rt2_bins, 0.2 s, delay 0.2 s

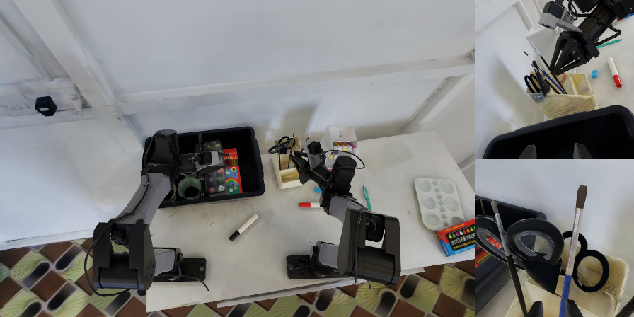R 340 -178 137, 77 59 -24, 60 -80 -4, 18. L 287 57 214, 17 -96 -21, -92 -8 -39, 30. Camera -89 15 900, 49 0 -87, -2 -100 -2

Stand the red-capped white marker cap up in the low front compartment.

0 120 121 130 120 131 128 202 128 128 128 128 128 128 174
